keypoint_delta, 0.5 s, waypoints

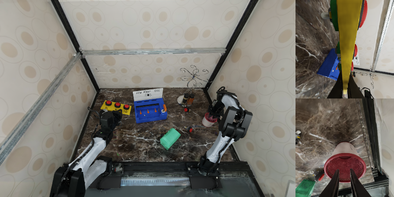R 486 781 475, 1 100 0, 92 0 -39, 24. L -202 686 467, 17 34 93, 27 -92 28, 8. Camera 883, -1 76 65, 100 1 0

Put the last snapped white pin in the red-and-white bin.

R342452440485499504501501537 L500500500498507498502493502
